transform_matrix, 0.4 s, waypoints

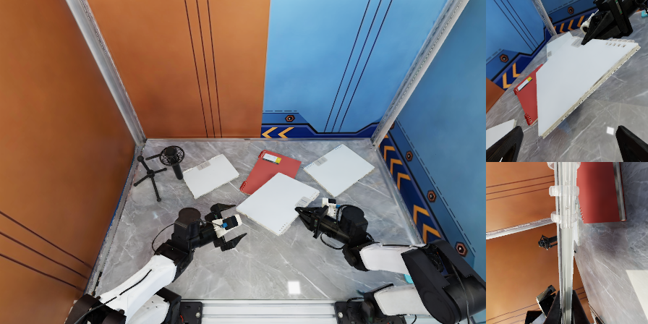R 294 -113 126, 62 76 -23, -29 -5 -96, 9. L 244 99 154, 50 -81 -31, -84 -37 -40, 94. Camera -111 77 890, 63 0 -77, 0 -100 0
right matrix: 0.732 -0.291 0.615 0.294 -0.654 -0.048 0.755 -0.113 -0.191 -0.955 -0.225 0.126; gripper: 0.009
left matrix: -0.206 -0.840 0.501 0.244 -0.456 -0.371 -0.809 0.099 0.866 -0.396 -0.307 0.154; gripper: 0.094

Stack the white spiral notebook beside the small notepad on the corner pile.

right matrix: 0.618 -0.230 0.752 0.311 -0.763 0.056 0.644 -0.144 -0.190 -0.972 -0.141 0.156; gripper: 0.004
left matrix: -0.429 -0.641 0.636 0.256 -0.616 -0.306 -0.725 0.080 0.660 -0.703 -0.264 0.141
